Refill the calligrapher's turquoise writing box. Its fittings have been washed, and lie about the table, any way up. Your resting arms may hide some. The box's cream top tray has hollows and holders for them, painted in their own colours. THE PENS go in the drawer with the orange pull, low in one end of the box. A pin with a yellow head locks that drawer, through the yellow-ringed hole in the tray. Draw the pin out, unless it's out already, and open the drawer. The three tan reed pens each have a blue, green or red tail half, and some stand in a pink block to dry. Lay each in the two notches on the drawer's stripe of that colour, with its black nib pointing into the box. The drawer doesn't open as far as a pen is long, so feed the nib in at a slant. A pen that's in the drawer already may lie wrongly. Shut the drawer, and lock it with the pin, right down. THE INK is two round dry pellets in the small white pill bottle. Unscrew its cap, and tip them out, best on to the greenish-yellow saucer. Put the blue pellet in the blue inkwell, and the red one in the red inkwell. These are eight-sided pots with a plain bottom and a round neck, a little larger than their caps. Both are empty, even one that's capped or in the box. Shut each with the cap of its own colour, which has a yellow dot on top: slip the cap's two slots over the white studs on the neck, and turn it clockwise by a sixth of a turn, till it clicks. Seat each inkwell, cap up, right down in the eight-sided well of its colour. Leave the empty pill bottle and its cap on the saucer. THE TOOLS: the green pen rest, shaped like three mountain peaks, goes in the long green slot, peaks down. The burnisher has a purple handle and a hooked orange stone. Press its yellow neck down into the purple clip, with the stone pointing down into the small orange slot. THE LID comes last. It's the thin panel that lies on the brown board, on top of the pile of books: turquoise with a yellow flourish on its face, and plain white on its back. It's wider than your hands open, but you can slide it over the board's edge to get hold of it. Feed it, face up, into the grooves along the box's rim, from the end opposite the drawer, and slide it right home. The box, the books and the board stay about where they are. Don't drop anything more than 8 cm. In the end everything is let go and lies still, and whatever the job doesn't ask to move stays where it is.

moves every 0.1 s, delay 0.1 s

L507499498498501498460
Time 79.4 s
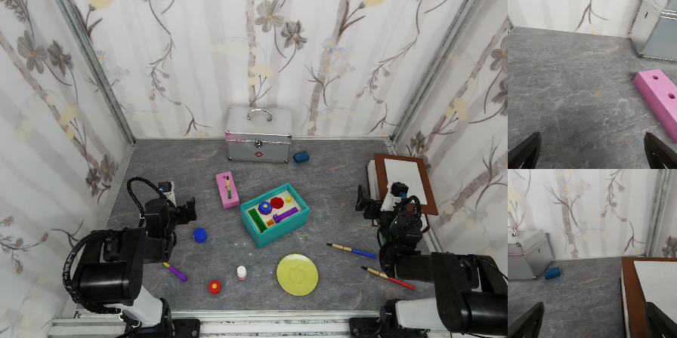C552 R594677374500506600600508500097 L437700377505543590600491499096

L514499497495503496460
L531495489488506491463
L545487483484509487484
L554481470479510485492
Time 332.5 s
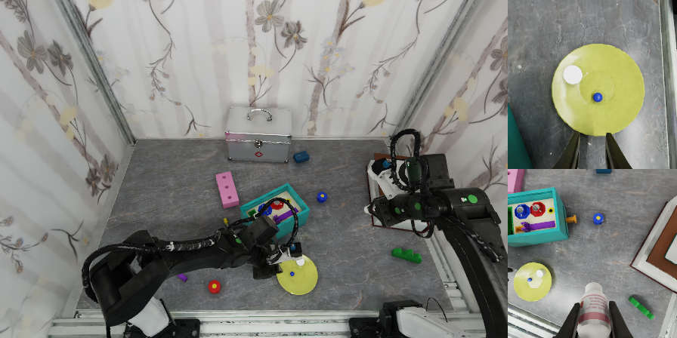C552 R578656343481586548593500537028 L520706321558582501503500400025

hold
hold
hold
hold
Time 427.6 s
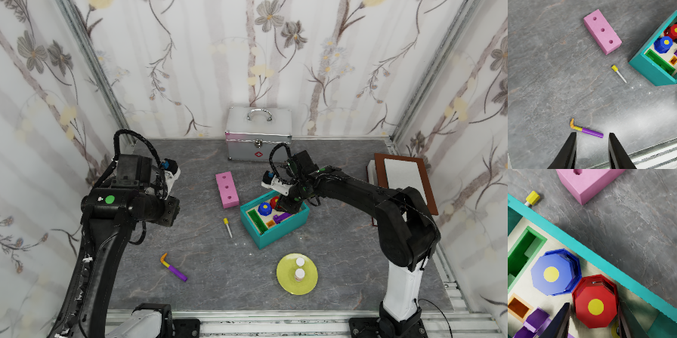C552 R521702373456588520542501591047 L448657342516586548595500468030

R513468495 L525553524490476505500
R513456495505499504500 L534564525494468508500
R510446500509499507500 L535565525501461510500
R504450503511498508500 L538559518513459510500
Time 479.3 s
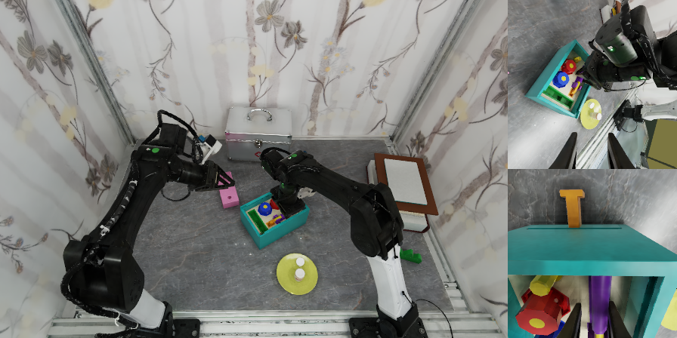C552 R526702365501600500551500414026 L484654360579559516560429465029

R503461498500501499500
R506451500501502500500
R525454499502507498516
R544460497501512495516
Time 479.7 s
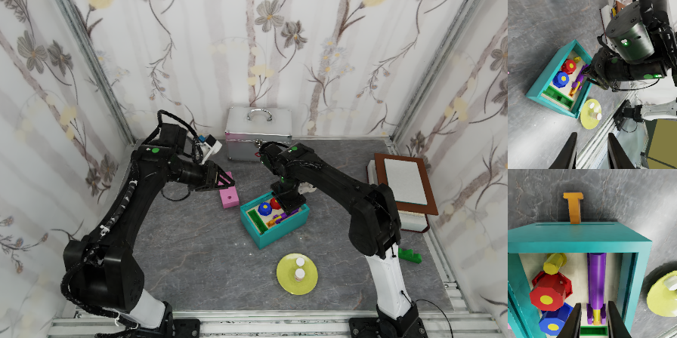C552 R528693365503600499550498413037 L484654360579559516560429465029

R569470492501519492509
R586472491504524491500
R594476483506527490500
R591480479508527489500
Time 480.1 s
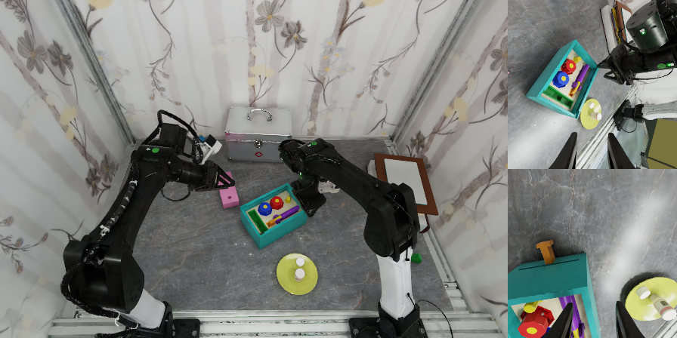C552 R555691359515599493527489404042 L484654360579559516560429465029

R585487473509526489500
R581493471509526489500
R578500468509526488500
R575504469510525487500
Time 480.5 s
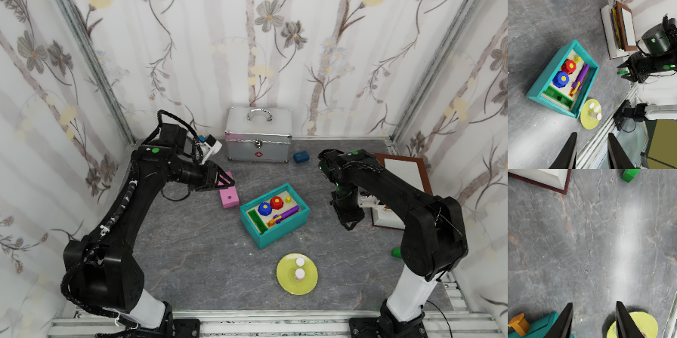C552 R578692348525596488503487401042 L484654360579559516560429465029

R573512476510522484500
R572519485510520481500
R561521496510515482500
R551521502509511483500
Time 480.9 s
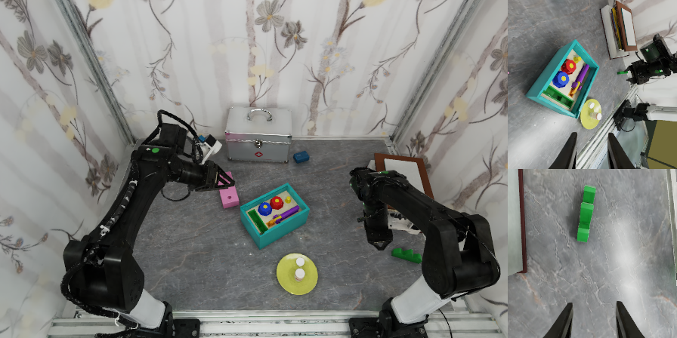C552 R601701337538591481478488403042 L484654360579559516560429465029

R535513508509506487500
R524508510508504491500
R514501510508502494500
R509497509507502496500
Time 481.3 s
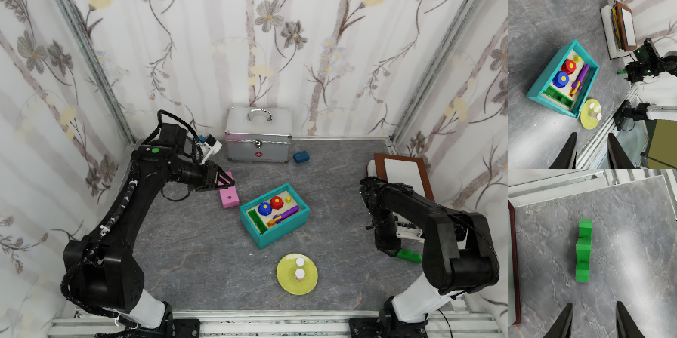C552 R609706337545587483473495404042 L484654360579559516560429465029

R507495507505501497500
R506494506505501498500
R505494505504502498500
R505494504503502499500
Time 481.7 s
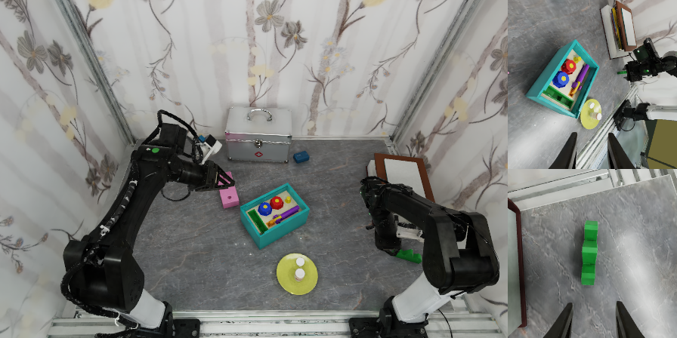C552 R609706338546587484473497404042 L484654360579559516560429465029

R504494503503501499500
R503494503503501499500
R501494504
R500495504
